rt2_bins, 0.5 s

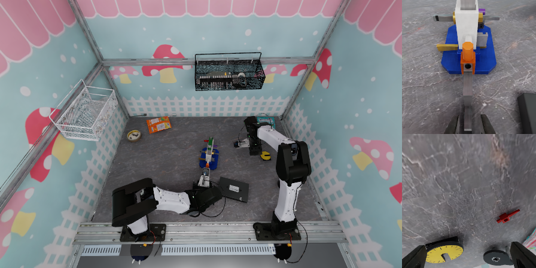R 431 -279 57, 22 -26 -94, 97 0 23, 87. L 229 19 61, 85 -16 -50, -19 -98 0, 22. Camera -125 46 876, 63 -1 -78, -1 -100 0

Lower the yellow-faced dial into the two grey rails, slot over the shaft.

0 124 115 129 106 142 133 15 128 128 128 128 128 128 196
